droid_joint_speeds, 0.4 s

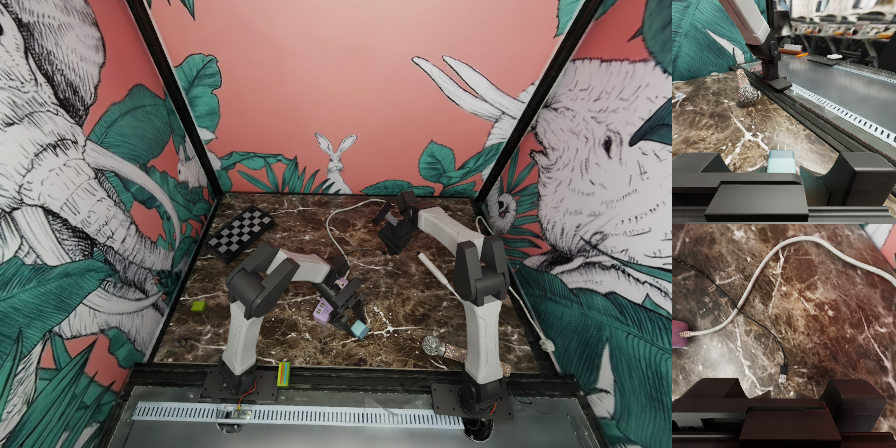R joints 19 127 104 -48 -16 -39, 447 -131 49, 21 37 -91, 87 -50 0, 38. L joints -37 115 62 -39 67 91, 171 -3 18, -57 -73 -38, -79 62 1, 52. Camera -134 48 852, 65 4 -76, 7 -100 1

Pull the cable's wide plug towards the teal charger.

[0.07, 0.14, 0.01, 0.20, 0.10, 0.24, 0.50, 0.00, 0.00, 0.00, 0.00, 0.01, -0.01, 1.00]
